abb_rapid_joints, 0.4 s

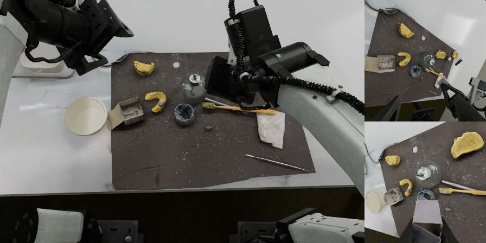R joints 23 83 64 -44 -11 37, 310 -55 145, 35 35 -87, -12 -90 -41, 29. L joints -2 88 93 -72 25 -38, 335 139 253, 35 -44 -83, 41 -72 56, 71. Camera 3 6 698, 38 1 -93, 1 -100 -1
T_ROB_R: MoveAbsJ [22.8,82.8,64.4,-43.6,-10.5,37.1], vmax, fine, tool0;
T_ROB_R: g_MoveTo 28.7;
T_ROB_L: MoveAbsJ [-1.5,87.7,93.0,-71.9,25.5,-38.1], vmax, fine, tool0;
T_ROB_L: g_MoveTo 70.9;

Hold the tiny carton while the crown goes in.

T_ROB_R: MoveAbsJ [22.1,80.0,62.2,-40.3,-12.4,35.2], vmax, fine, tool0;
T_ROB_R: g_MoveTo 27.0;
T_ROB_L: MoveAbsJ [-6.6,92.4,89.2,-65.6,36.8,-58.9], vmax, fine, tool0;
T_ROB_L: g_MoveTo 70.0;
